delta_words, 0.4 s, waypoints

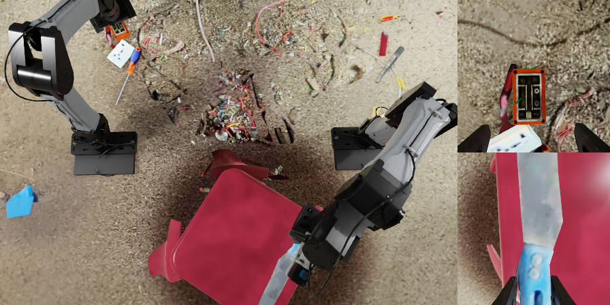R 157 733 -37, -24 92 -33, -83 -1 56, 32. L -355 914 626, -18 90 38, 89 -1 45, 81. Camera 1019, 0 98 21, 100 0 0

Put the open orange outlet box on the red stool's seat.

R right 4 up 2 near 4 tipnear 1 ccw 2 close 32 L left 2 down 4 near 1 ccw 1 tipleft 1 close 1
